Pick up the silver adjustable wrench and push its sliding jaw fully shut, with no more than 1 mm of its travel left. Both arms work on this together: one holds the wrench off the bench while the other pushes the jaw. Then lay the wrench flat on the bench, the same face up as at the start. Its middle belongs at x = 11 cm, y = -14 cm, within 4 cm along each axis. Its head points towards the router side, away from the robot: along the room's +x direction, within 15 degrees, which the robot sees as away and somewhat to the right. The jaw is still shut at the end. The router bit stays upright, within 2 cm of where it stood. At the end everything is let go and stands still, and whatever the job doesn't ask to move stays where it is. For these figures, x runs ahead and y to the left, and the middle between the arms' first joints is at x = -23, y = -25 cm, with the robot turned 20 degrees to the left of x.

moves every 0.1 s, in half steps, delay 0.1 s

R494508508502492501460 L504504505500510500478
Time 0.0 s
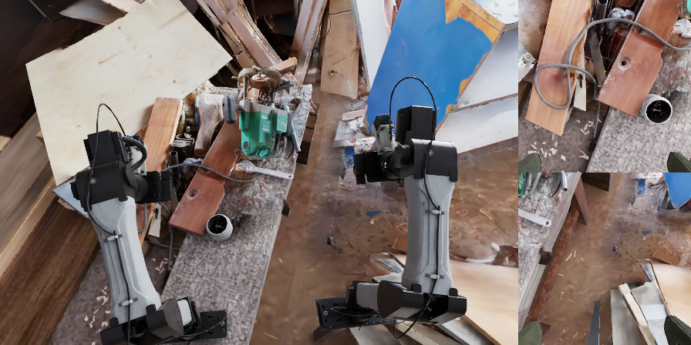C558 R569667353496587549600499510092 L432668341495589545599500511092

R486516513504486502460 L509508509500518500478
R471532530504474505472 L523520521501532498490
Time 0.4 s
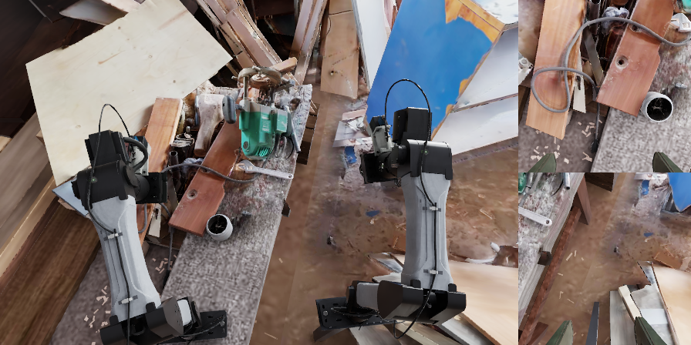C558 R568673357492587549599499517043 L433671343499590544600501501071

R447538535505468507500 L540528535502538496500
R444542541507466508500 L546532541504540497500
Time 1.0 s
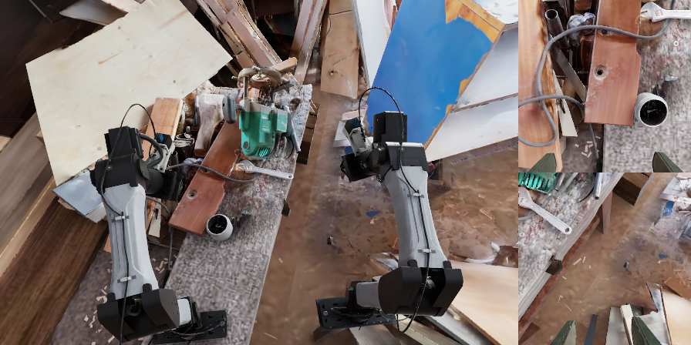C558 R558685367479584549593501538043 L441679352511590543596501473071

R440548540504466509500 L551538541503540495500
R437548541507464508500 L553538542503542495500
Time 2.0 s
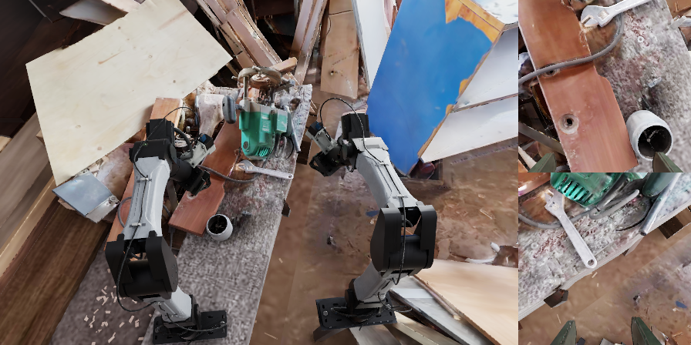C558 R540707386456580541572504569043 L457698367531591529573497432071

R435550533508464511500 L553514553511542492500
R438546531508464511500 L553512553511540492500
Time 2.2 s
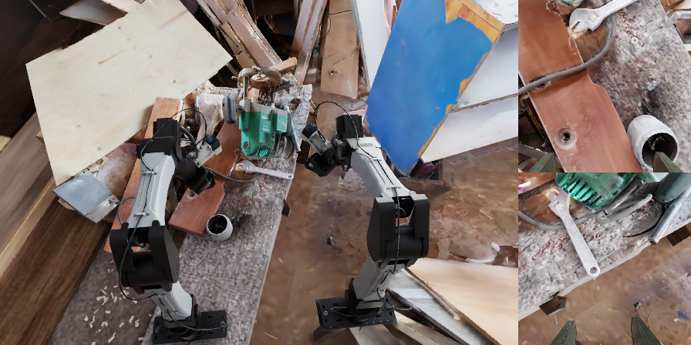C558 R536713389452579539567504575043 L460701370534590526567496426071

R438548528508464511500 L552514551511542492500
R437544530510464510500 L552514548510542494500
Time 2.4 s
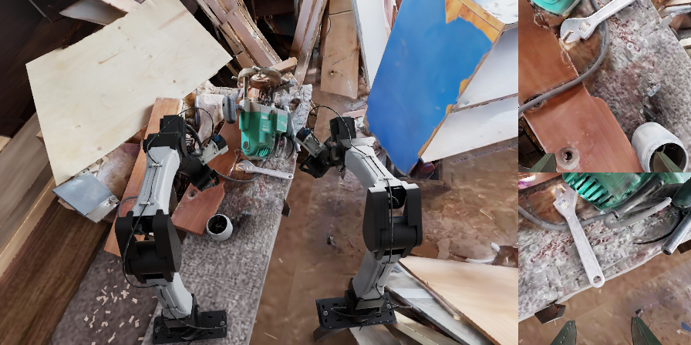C558 R533719390448578534561505579043 L464704373537590522559496420071

R437536530512464511500 L550510547511540492500
R440526527512466511500 L544506537510538494500
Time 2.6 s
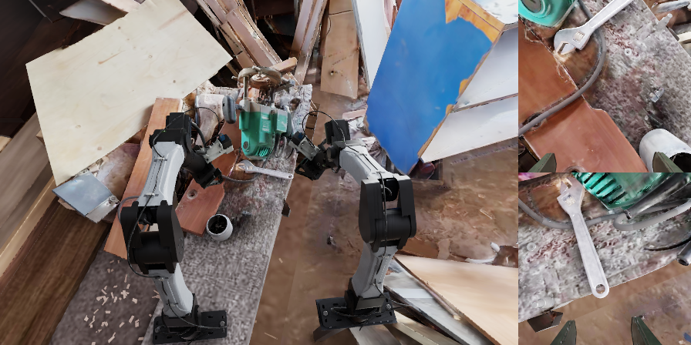C558 R529726391445578530554507584043 L466707377539590520551497414071

R447514526515470510500 L536502526508534493500
R453504525515474510500 L532496521508530493500
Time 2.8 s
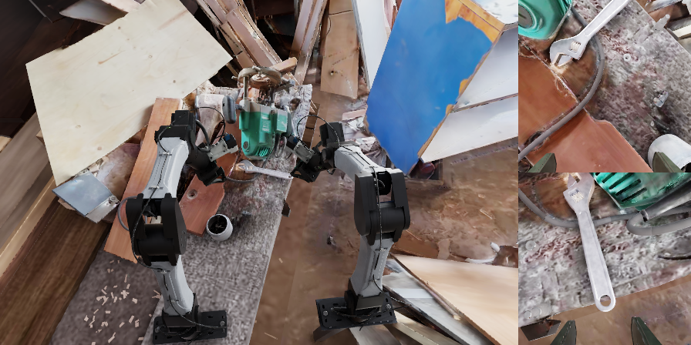C558 R527730392442577527549506587043 L468708379541590517544497410071

R456500522515476510500 L528494520508526493500
R461496522512480511500 L527494517506522492500
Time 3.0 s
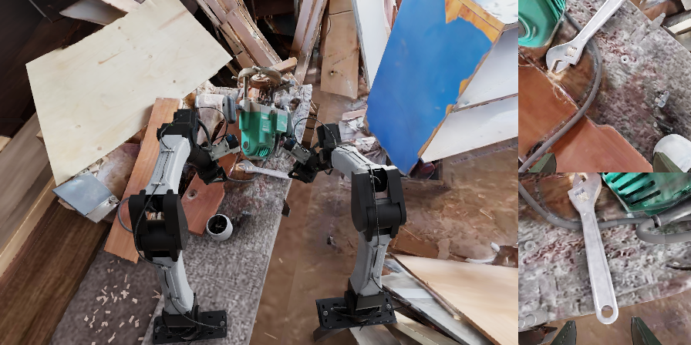C558 R525732393440576525545506589043 L469709380542589516539498408071

R464494521512482511500 L525494513506520492500
R469486520511486508500 L521492511506514494500
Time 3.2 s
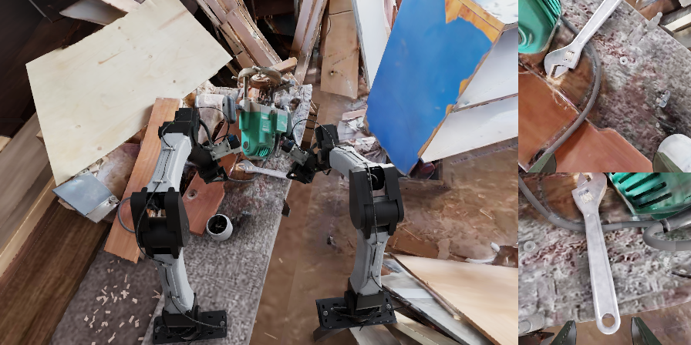C558 R523733393439576524542506591043 L470710380543589514535498406071

R472486519511484508500 L521490511504514493500
R471486521511484508500 L523490512504516493500
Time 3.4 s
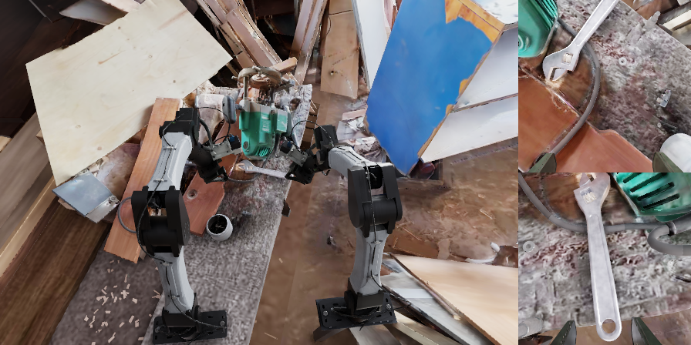C558 R523734394438575523540505591043 L470710381543589513533498406071

R470492518510482510500 L522494514504518493500
R469496515509482509500 L523496512504520493500
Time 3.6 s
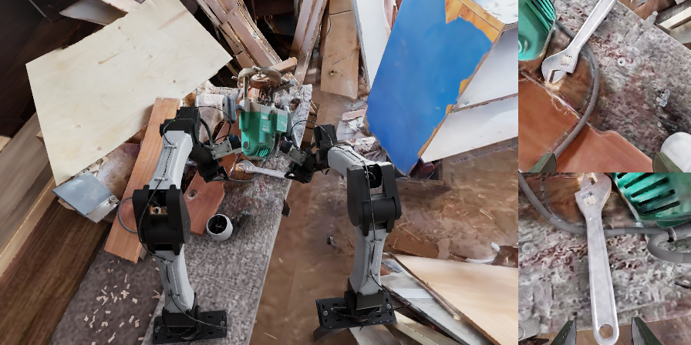C558 R522735394437575522538504593043 L471710381544589511530498405071

R472490514509484509500 L521494511505516491500
R475484514509488509500 L519490510506510492500
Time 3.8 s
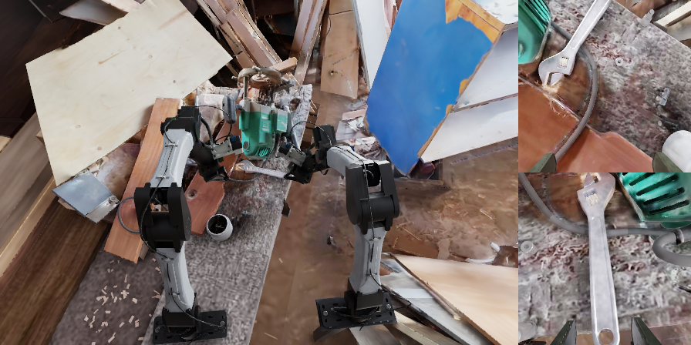C558 R521736394436574521535504594043 L471711381544589510526497404071

R477480513507490508500 L519488508506508492500
R477480513507492508500 L517488507504506493500
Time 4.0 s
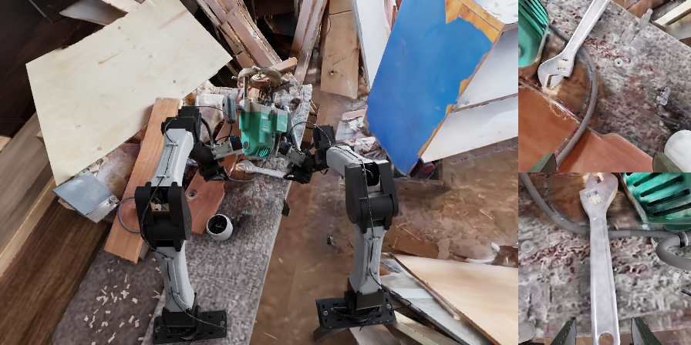C558 R521736394436574521534504594043 L471711381544589510525498403071

R479480514507494508500 L517488507504504493500
R480482512505494507500 L516488508504504493500
